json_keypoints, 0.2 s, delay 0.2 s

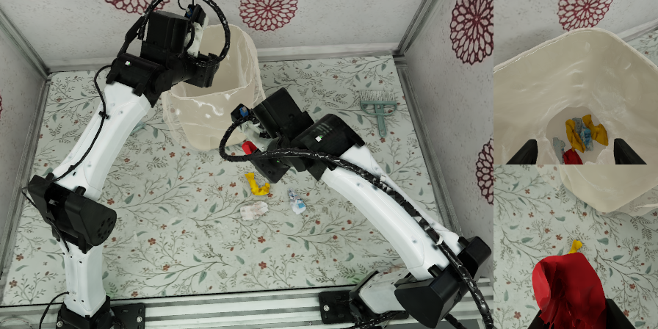R 288 -90 235, 37 27 -89, 70 -71 8, 37. L 520 36 271, 68 -34 -65, -44 -90 1, 62. Camera -38 -37 888, 43 -2 -90, -6 -100 -1
{"right": {"points": [243.7, -122.1, 342.2, 268.0, -69.5, 233.2, 308.4, -110.0, 237.8]}, "left": {"points": [439.1, 77.4, 349.0, 502.2, -0.6, 271.3, 538.8, 73.2, 270.6]}}

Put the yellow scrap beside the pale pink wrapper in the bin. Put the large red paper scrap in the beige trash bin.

{"right": {"points": [324.2, -94.2, 427.3, 390.4, -36.4, 345.0, 402.5, -52.3, 346.1]}, "left": {"points": [420.7, 106.4, 384.4, 484.7, 20.1, 313.9, 527.3, 101.7, 312.8]}}
